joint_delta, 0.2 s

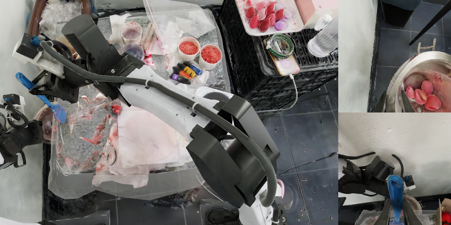R joints 41 125 94 1 -48 -9, 346 244 185, -7 95 -32, 97 -1 -23, 16. L joints 28 111 34 17 17 18, 328 353 -51, 56 -3 -83, 8 -99 8, 18. Camera 118 1 682, 28 -8 -96, -10 -99 5

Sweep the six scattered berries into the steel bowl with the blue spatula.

R454411433496455480484 L500500500500500500483
